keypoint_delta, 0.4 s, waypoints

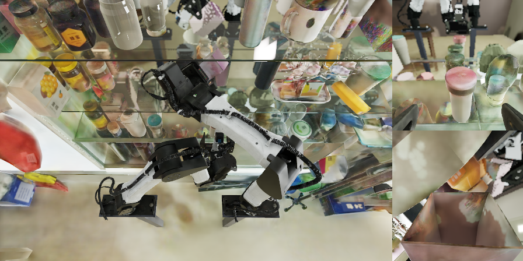R 29 509 490, 40 25 88, -61 -64 46, 61. L 82 819 413, 0 12 99, 100 2 -1, 94. Camera 951, 0 88 47, 100 0 0

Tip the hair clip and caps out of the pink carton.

R502501494493498505508494498 L500500500500499500500499500
